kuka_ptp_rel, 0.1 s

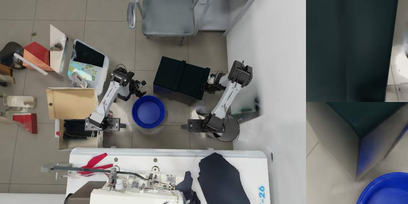R joints 156 183 66 68 27 25, -308 -89 415, -35 65 -67, 86 50 3, 89. L joints 154 161 65 7 -18 -8, -299 397 447, -15 -27 -95, 27 91 -30, 29. Camera 18 -6 1705, -16 0 -99, -2 100 0

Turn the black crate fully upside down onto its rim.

R: PTP_REL {A1 0.67, A2 1.25, A3 3.67, A4 -3.58, A5 2.27, A6 2.75}
R: GRIP(89.3)
L: PTP_REL {A1 2.68, A2 -0.52, A3 -2.05, A4 1.42, A5 4.26, A6 2.27}
L: GRIP(20.0)
